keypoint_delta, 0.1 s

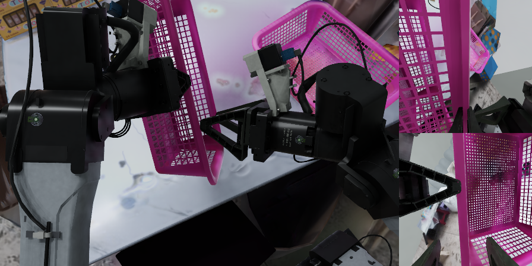R 25 470 255, -90 30 32, 44 68 59, 56. L -25 439 304, 59 58 56, 78 -59 -21, 7. Camera 818, 0 89 45, 100 0 0

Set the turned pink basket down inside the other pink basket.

R500500500502503503498497497 L500502502494505500505497497
